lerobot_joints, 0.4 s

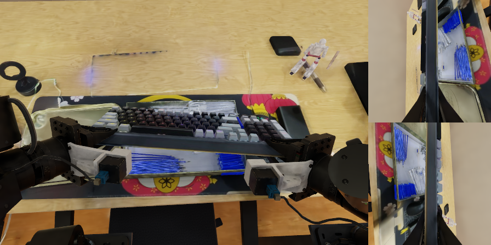R joints 72 55 42 -31 31 -40, 169 -71 190, 68 43 -59, 68 -5 73, 19. L joints 6 37 37 -48 40 99, 200 222 187, 57 -59 -57, -68 6 -73, 18. Camera 20 100 575, 47 -4 -88, -4 -100 2
{"right_j1.pos": 71.9, "right_j2.pos": 55.0, "right_j3.pos": 41.8, "right_j4.pos": -30.6, "right_j5.pos": 30.7, "right_j6.pos": -40.1, "right_grip.pos": 20, "left_j1.pos": 5.9, "left_j2.pos": 37.0, "left_j3.pos": 36.7, "left_j4.pos": -48.0, "left_j5.pos": 40.2, "left_j6.pos": 99.5, "left_grip.pos": 20}

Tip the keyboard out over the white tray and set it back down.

{"right_j1.pos": 58.8, "right_j2.pos": 58.5, "right_j3.pos": 58.1, "right_j4.pos": -47.5, "right_j5.pos": 0.8, "right_j6.pos": -35.4, "right_grip.pos": 5, "left_j1.pos": -0.5, "left_j2.pos": 55.0, "left_j3.pos": 58.9, "left_j4.pos": -70.6, "left_j5.pos": 35.7, "left_j6.pos": 95.0, "left_grip.pos": 5}
